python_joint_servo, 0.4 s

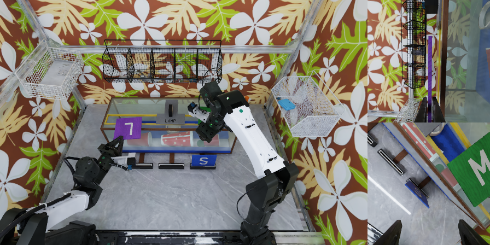R joints 24 101 115 -85 1 -25, 345 -152 273, 29 12 -95, 73 -67 14, 73. L joints -11 68 15 56 10 91, 343 205 228, 93 -37 5, 5 -1 -100, 4. Camera -118 -54 895, 63 0 -77, -1 -100 0
right.servo_j([0.425, 1.767, 2.011, -1.480, 0.014, -0.431])
right.gripper.move(0.073)
left.servo_j([-0.195, 1.190, 0.255, 0.982, 0.172, 1.582])
left.gripper.move(0.004)

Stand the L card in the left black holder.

right.servo_j([0.389, 1.789, 2.062, -1.389, 0.062, -0.215])
right.gripper.move(0.074)
left.servo_j([-0.260, 0.821, 0.158, 0.642, 0.097, 1.572])
left.gripper.move(0.000)
